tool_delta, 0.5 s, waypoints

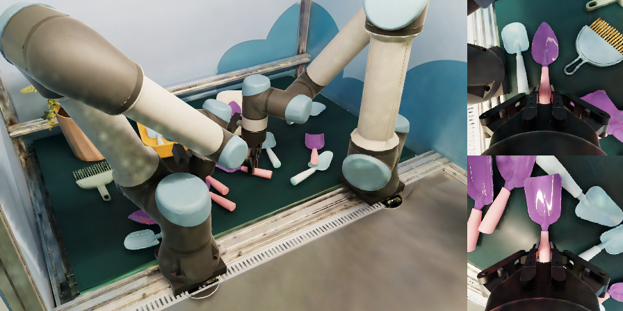R 60 797 1022, 0 100 1, 38 -1 93, 20. L -122 799 856, -29 93 -23, -30 14 94, 22. Camera 830, 0 59 80, 100 0 0

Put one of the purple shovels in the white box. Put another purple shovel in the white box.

R544589419500500446480 L500500501500500500479
